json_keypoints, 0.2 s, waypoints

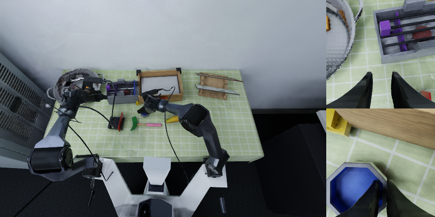R 323 34 23, 30 10 -95, 36 -93 1, 6. L 327 288 183, 56 -7 -83, -12 -99 0, 20. Camera -142 -29 938, 46 -2 -89, 0 -100 2
{"right": {"points": [287.4, 21.8, 137.3, 318.0, 46.5, 23.2, 327.5, 22.1, 23.5]}, "left": {"points": [260.6, 296.1, 282.0, 324.9, 268.1, 182.6, 329.8, 307.8, 182.6]}}

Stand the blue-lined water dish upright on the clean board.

{"right": {"points": [287.5, 21.1, 201.9, 319.0, 43.2, 87.8, 326.2, 24.5, 87.9]}, "left": {"points": [260.5, 295.9, 282.6, 324.7, 267.9, 183.2, 329.5, 307.1, 183.1]}}
